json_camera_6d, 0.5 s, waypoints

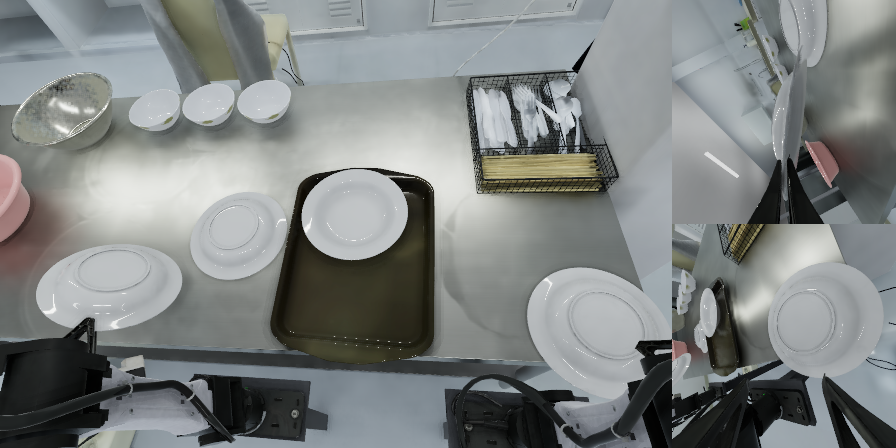R 450 187 504, -24 -8 97, 81 53 25, 72. L -401 166 595, 1 -74 68, -28 65 71, 4. Camera 713, -13 -50 -86
{"right": {"position": [0.450, 0.187, 0.504], "rotation": [0.529, -0.847, 0.057, 0.814, 0.525, 0.247], "gripper": 0.072}, "left": {"position": [-0.401, 0.166, 0.595], "rotation": [0.961, 0.193, 0.199, -0.277, 0.649, 0.709], "gripper": 0.004}}

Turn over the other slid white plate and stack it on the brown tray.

{"right": {"position": [0.456, 0.258, 0.499], "rotation": [0.932, -0.355, -0.073, 0.344, 0.802, 0.488], "gripper": 0.075}, "left": {"position": [-0.375, 0.076, 0.568], "rotation": [0.471, 0.622, 0.626, -0.875, 0.236, 0.423], "gripper": 0.000}}
